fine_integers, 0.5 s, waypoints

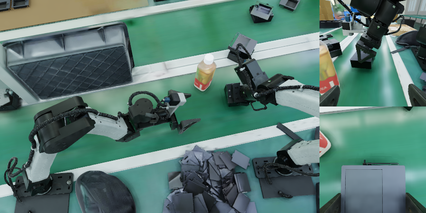R 277 -310 64, 47 0 -89, 2 -100 1, 80. L 198 -114 127, 20 -98 -4, -98 -20 1, 93. Camera -148 7 884, 43 -1 -90, -7 -100 -2
27657,-31001,6393,30455,374,7512,8047,19804,-11392,12707,13946,-11283,13204,9308

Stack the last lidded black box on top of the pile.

37283,-33287,15283,29030,-5160,7588,6836,19798,-11400,12704,13940,-11282,13206,9396
